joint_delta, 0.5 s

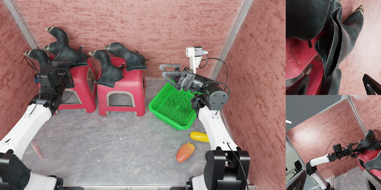R joints -1 84 70 78 -70 93, 304 -147 500, 17 94 29, 88 -1 -48, 94. L joints -6 83 73 -1 -10 -90, 475 284 352, 98 8 -19, 19 -3 98, 93. Camera -121 -69 891, 63 -1 -78, 0 -100 1

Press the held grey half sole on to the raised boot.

R500500500500500500501 L470318428370460496501
